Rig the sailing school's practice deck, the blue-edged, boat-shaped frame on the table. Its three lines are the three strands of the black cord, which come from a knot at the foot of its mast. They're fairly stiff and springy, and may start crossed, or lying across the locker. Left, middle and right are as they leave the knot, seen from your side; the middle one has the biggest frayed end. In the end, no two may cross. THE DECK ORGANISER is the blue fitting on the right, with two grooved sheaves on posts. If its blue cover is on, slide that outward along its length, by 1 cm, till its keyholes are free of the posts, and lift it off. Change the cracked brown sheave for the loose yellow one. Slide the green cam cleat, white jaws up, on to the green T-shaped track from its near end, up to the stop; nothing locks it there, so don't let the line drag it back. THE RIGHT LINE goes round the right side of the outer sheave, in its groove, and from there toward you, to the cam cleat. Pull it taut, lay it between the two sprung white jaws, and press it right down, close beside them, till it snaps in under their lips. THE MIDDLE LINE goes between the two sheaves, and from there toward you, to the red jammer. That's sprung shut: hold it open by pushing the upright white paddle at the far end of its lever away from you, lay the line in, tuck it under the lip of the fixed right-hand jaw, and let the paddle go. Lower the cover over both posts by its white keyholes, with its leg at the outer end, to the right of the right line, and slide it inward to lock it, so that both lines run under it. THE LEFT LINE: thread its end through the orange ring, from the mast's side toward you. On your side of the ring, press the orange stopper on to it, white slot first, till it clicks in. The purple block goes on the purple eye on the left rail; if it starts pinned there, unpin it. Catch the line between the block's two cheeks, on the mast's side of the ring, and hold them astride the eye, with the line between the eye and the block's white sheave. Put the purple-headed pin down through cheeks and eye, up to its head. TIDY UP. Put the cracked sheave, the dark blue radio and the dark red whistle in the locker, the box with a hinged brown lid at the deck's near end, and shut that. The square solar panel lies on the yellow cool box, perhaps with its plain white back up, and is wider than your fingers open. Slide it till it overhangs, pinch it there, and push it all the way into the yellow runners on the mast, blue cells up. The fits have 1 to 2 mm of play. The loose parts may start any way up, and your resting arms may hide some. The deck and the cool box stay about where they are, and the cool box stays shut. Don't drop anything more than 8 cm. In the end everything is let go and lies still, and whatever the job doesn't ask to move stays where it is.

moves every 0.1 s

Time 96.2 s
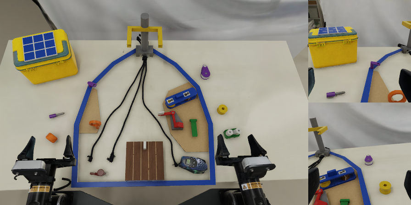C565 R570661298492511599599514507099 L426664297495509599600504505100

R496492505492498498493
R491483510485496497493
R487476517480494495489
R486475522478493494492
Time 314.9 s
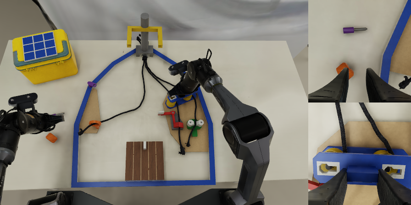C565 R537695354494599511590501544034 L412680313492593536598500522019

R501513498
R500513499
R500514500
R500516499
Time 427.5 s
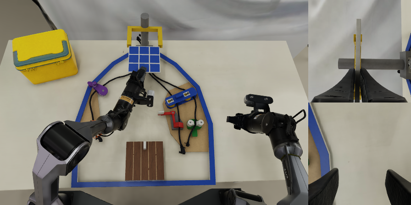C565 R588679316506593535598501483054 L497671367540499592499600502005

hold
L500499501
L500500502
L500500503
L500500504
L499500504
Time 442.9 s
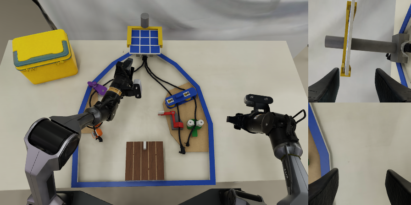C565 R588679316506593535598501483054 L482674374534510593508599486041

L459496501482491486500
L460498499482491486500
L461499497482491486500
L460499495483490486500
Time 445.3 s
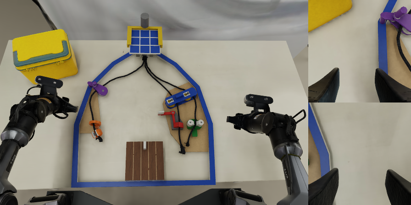C565 R588679316506593535598501483054 L420680335496583556598515485041

L479499461489479491500
L481499463490480492500
L484499467491483494500
L486498472493486495500
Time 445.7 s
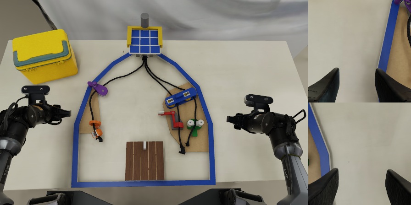C565 R588679316506593535598501483054 L416680323494589545600505504041

L490498482495491498500
L492498485496492498500
L493497486497493499500
L493497486498493499500
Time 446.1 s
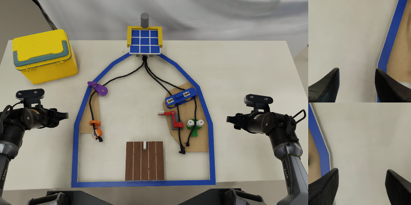C565 R588679316506593535598501483054 L415680319494591541599502512041

L493497487498494499500
L493498488498494499500
L493498489498494499500
L494498489498494499500
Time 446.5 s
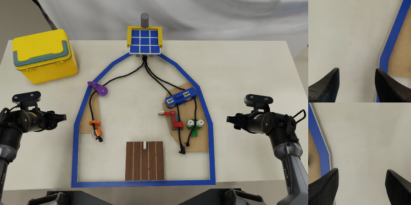C565 R588679316506593535598501483054 L414680316493592538598500518041

L494497490498495500500
L495497493499497500500
L495497495
L496497497
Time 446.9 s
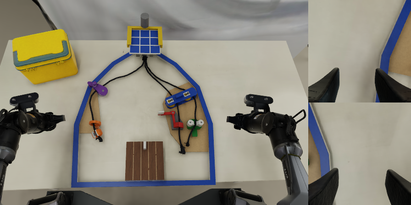C565 R588679316506593535598501483054 L413680314493593536598499521041

L497497498
L497498498
L497498498
L497498498
L498499499
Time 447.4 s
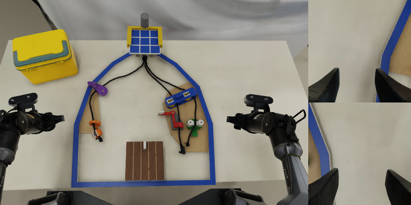C565 R588679316506593535598501483054 L413680314493593536598499522041

hold
hold
hold
hold
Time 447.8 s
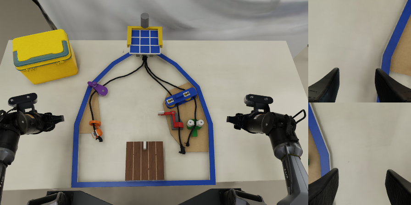C565 R588679316506593535598501483054 L412680313492593536598499522041

hold
hold
hold
hold
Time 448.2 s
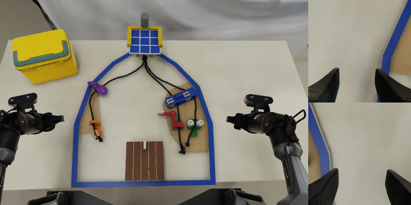C565 R588679316506593535598501483054 L412680313492593536598500522041

hold
hold
hold
hold
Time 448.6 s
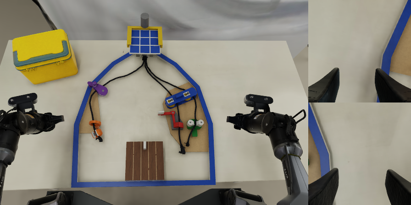C565 R588679316506593535598501483054 L412680313492593536598500522041

hold
hold
hold
hold
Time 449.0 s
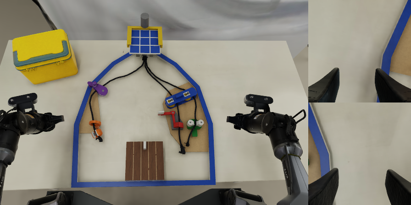C565 R588679316506593535598501483054 L412680313492593536598500522041

done
